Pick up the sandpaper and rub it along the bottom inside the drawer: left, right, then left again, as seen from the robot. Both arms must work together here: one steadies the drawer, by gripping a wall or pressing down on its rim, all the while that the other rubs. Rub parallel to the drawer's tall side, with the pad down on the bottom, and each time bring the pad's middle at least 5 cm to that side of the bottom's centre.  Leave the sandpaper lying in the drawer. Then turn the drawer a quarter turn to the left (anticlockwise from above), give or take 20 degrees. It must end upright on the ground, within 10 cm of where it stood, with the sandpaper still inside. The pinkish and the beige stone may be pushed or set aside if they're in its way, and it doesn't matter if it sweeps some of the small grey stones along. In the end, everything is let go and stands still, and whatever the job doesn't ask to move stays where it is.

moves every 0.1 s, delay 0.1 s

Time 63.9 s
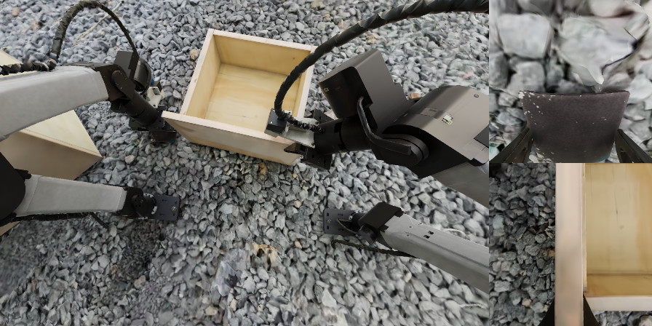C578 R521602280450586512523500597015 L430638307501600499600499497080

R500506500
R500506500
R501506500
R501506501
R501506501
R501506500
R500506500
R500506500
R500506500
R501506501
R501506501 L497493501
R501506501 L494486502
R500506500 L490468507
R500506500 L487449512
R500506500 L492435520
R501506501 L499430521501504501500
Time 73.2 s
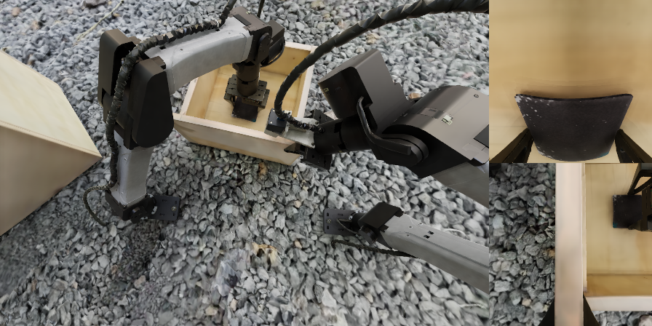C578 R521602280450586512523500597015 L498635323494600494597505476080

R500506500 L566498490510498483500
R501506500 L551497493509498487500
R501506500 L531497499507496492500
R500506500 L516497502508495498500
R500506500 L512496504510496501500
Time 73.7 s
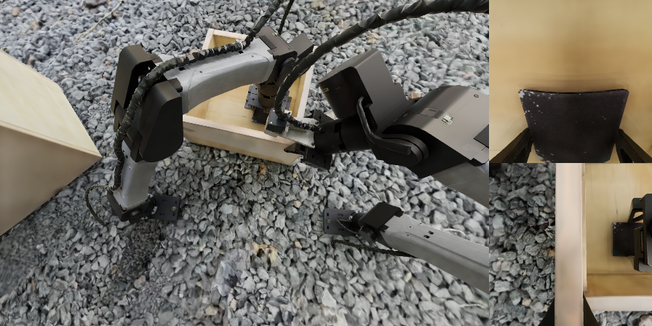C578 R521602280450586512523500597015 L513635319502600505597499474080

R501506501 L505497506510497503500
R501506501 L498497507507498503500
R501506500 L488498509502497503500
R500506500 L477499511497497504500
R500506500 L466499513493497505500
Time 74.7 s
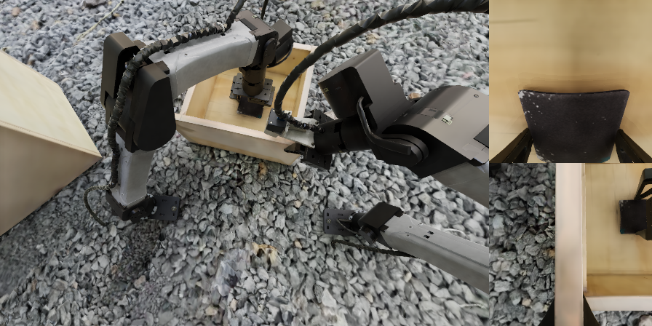C578 R521602280450586512523500597015 L500635327496600502597505478080

R500506500 L469498496490501504500
R500506500 L465497496489500505500
R501506500 L467497495490499506500
R500506500 L466497495491498507500
R501506500 L468497495492498507500
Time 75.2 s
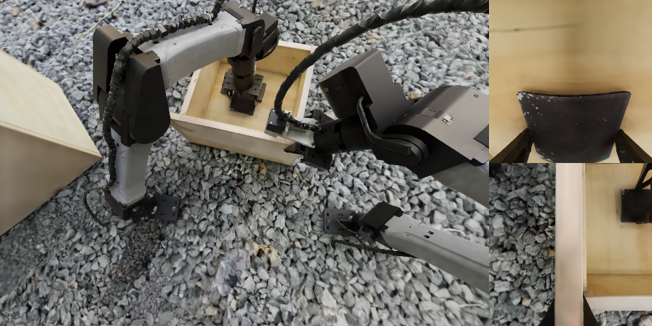C578 R521602280450586512523500597015 L494635329496600495597502474080

R500506500 L469497495492497507500
R501506501 L471497494492497506500
R501506500 L472497494492497506500
R501506501 L474497495493498505500
R500506500 L475498495493498504500
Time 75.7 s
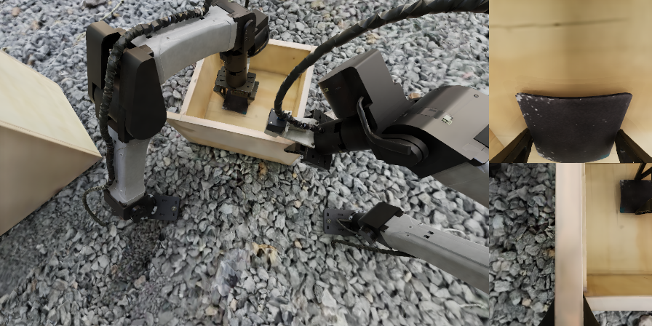C578 R521602280450586512523500597015 L488635330493599491597504475080

R500506500 L481498495494498503500
R500506500 L486498494494499503500
R501506501 L488497493495499503500
R501506501 L489498493495498503500
R500506500 L490498493495498502500
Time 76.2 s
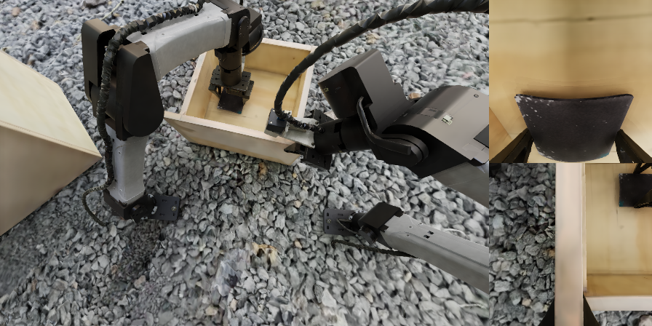C578 R521602280450586512523500597015 L486635330493599489597504475080

R500506500 L490498493496498502500
R500506500 L491498494496499502500
R501506501 L493498494496499502500
R500506500 L494498494497499502500
R500506500 L495498495
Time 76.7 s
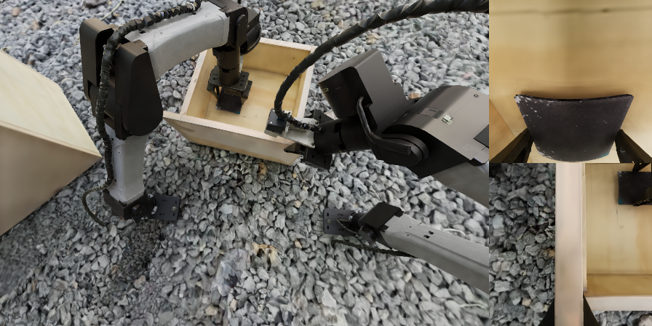C578 R521602280450586512523500597015 L484635330492599487597505476080

R500506500 L497499496
R501506501 L499499497
R501506501 L500499498
R500506500
R500506500
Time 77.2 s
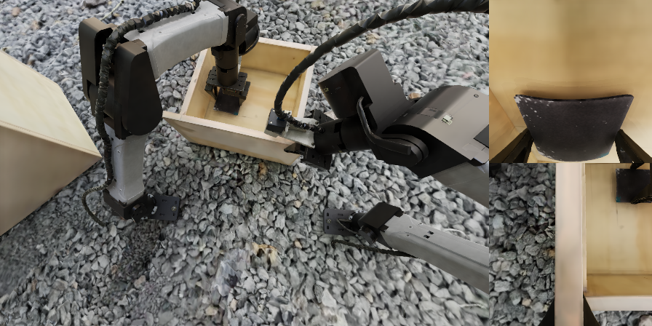C578 R521602280450586512523500597015 L483634329491598485597506477080

R500506500 L502500501
R501506501 L503500501
R501506501 L503500502
R501506501 L503500502
R500506500 L504501503
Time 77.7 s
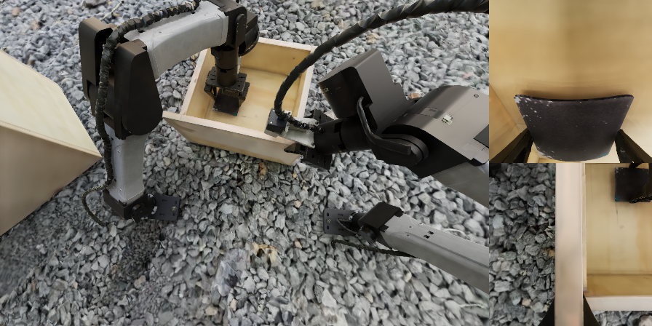C578 R521602280450586512523500597015 L482634328490598484597506476080

R500506500 L504501503
R500506500 L504500503502500499514
R500506500 L503500503502500499508
R500506500 L503501503
R501506500 L503501504
R501506501 L503500504
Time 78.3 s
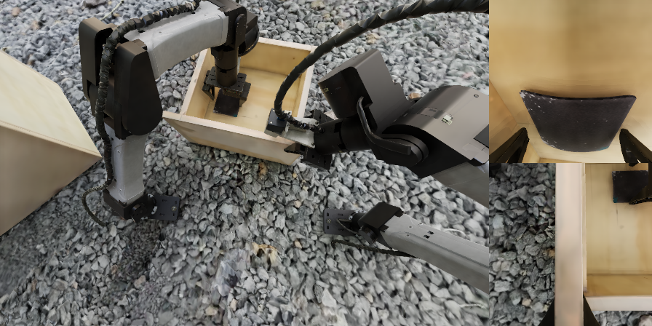C578 R521602280450586512523500597015 L482634328489598484597507476089

R501506501 L504500504
R500506500 L504500503
R500504500 L504493502
R500503500 L504486501
R501502501 L505472501
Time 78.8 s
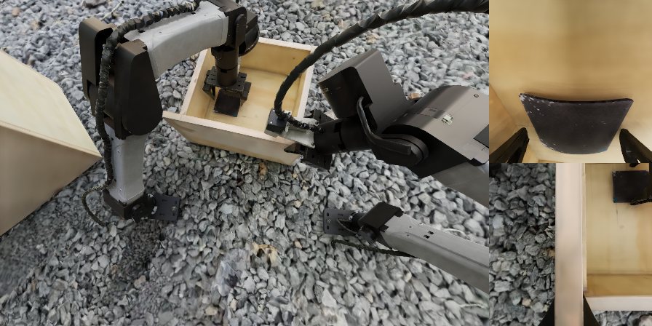C578 R521602280450586512523501597015 L482634329490598485597507477089

R501501501 L506458500
R501500500 L505458497
R501500500 L503459493501504497500
R502500501500498500490 L501461490503508495500
R504501501500494500490 L502453492507511492500
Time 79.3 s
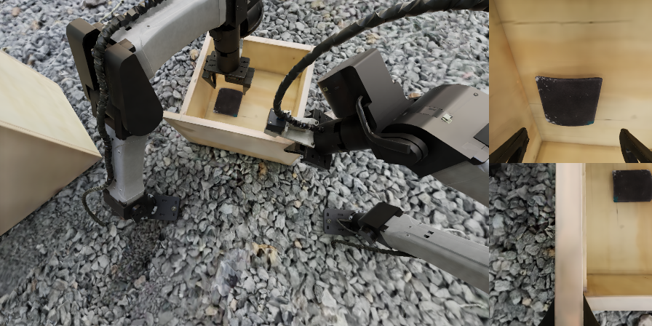C578 R521602280451586511523501597015 L485623331492599489597505476089

R507501500500491500490 L505440495512514488500
R506501500500491500490 L505447497511512489500
R509501500500487500490 L506451501511513488500
R512501500501483500490 L507456506511514487500
R515501501501478501490 L507463511512517486500
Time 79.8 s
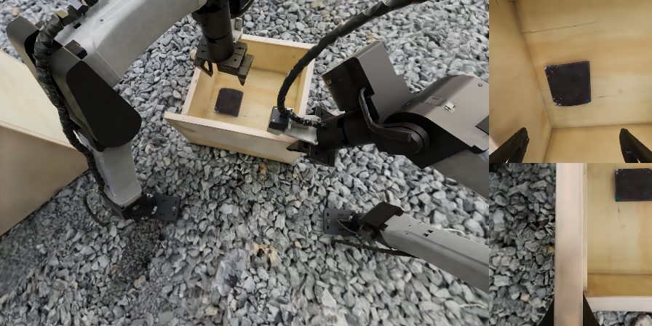C578 R523602282451587507519502598015 L485608331501600500594499465089

R517501500502475501490 L508464515514519485500
R517501500502472501490 L506468519514521484500
R516501499503470501490 L505474522514522485500
R515501498503468502490 L506480524513523485500
R514501496503466503490 L507482526514524485500
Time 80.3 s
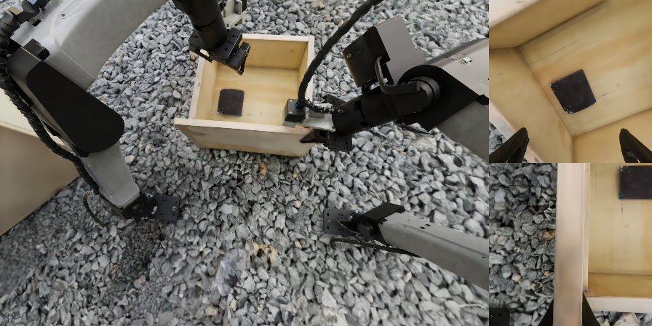C578 R531602287452588499504504600016 L485602337515599509584492446089

R513501495503465504490 L508480528515525485500
R512501494503464504490 L509478528516525484500
R510501495503464505490 L510477529516525484500
R508501496503465505490 L510479528516526484500
R507501496502465505490 L510481528515526484500
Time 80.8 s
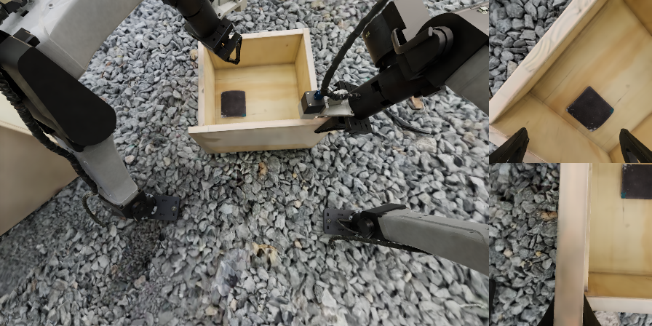C578 R539602292454588490486504599016 L485601346531594514568489427089

R506501497502466506490 L511483529515526484500
R505501498502466506490 L512485530515526485500
R505501498502466506490 L513487530515526485500
R503502498503467506490 L514489527515526485500
R502501498503467506490 L513489523515526484500
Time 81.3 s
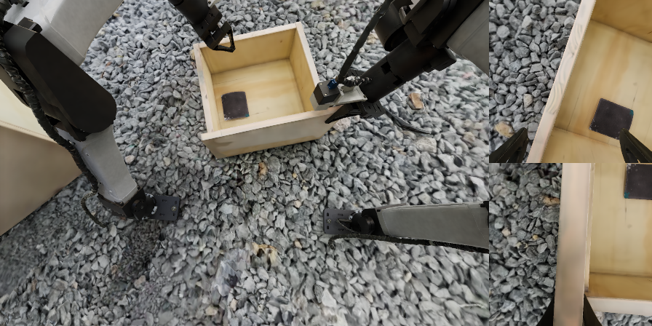C578 R545602298456588482471505596017 L485601356546587515546491412089

R498501498504478506490 L513498523514523485500
R494501498504487506490 L514505524513519487500
R492501496504490506490 L513503520511515489500
R491501498504495506490 L513505515509511491500
R491501500504499506490 L512502510508508492500
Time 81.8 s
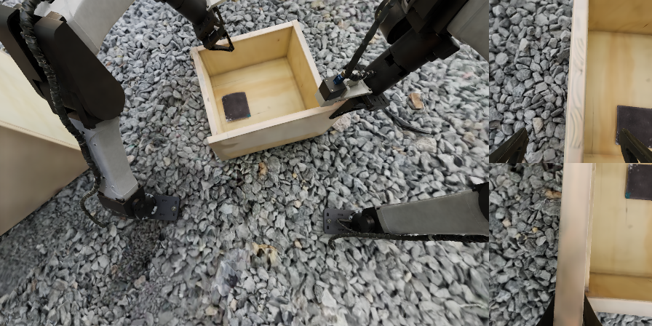C578 R547602300457588480467505594017 L486607362556582511530493405089

R491501502504501506490 L511503508507506493500
R491501503503502506490 L509506506505505494500
R491501503503501506490 L509502505505504494500
R491500503504500505490 L509501506505504494500
R492501503504499505490 L509501504505504494500
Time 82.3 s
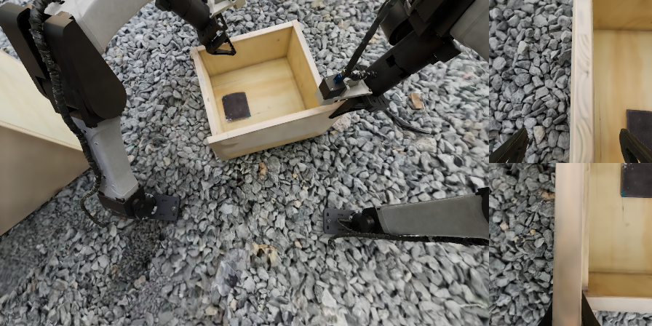C578 R547602300456588482471505596016 L487611363557581513528495404089

R492501503503499505490 L509500504505504494500
R491501503503499505490 L509500504504504494500
R491500503503499505490 L509497504504504494500
R492501503503499505490 L510496504505504494500
R492501503503499505490 L509497503504504495500
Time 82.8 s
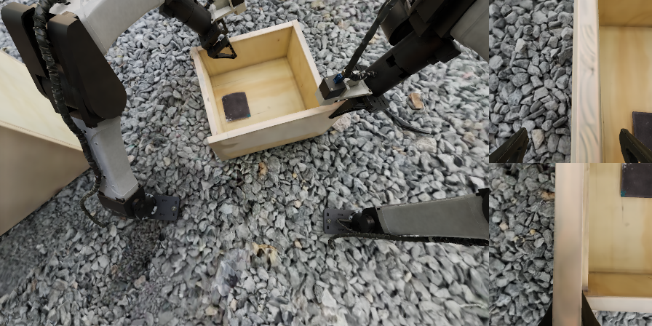C578 R547602300456588483471504596016 L487614363557581513528496404089

R492501503503499505490 L508495502503504495500
R492501503503499505490 L508492503504504495500
R492501503503499505490 L508492503504504495500
R492501503503499505490 L508492503504504495500
R493501503503499505490 L507493502503503496500
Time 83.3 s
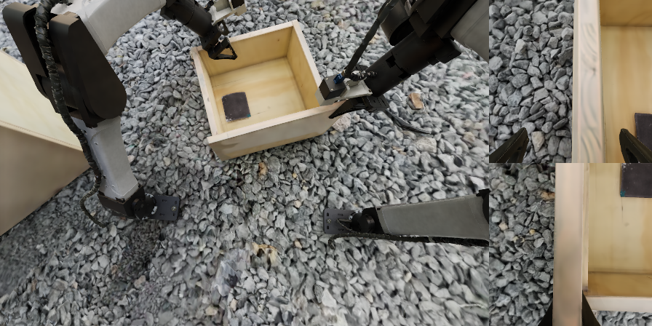C578 R547602300455588483471504596015 L488615364559580514527497404089

R492501503503499505490 L505495501502502497500
R492501503503499505490 L503496500
R492501503503499505490 L501497500
R492501503502499504490
R492501503502499504490
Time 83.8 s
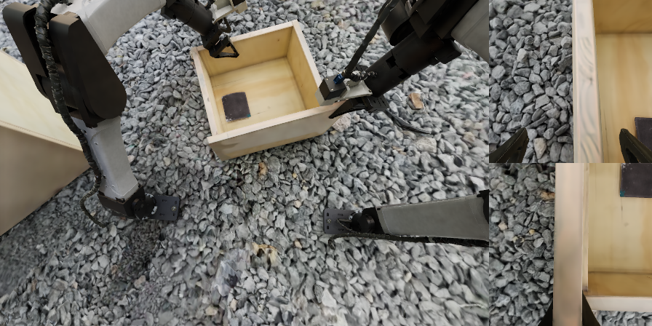C578 R547602300455588483471504596015 L489614364561578514525498403089

R493501503502499505490
R492501503502499505490
R492501503502499505490 L500499497500499500460
R492501503502499504490 L502498494500499500460
R492501503502499504490 L502497492500498500460
R493501503502499505490 L503491494501498500460
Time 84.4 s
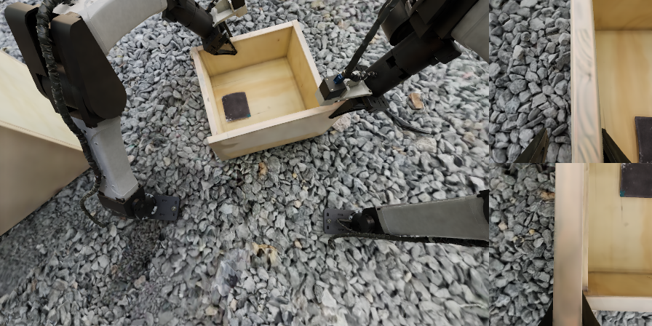C578 R547602300455588483471504596015 L489616362561578512525495403040

R493501503502499505490 L502489499503498500460
R492501503502499505490 L499490505504498500479
R492501503502499504490 L500491502503499499483
R492501503502499504490 L500491502503499499483
R493501503502499504490 L501491502503499499483
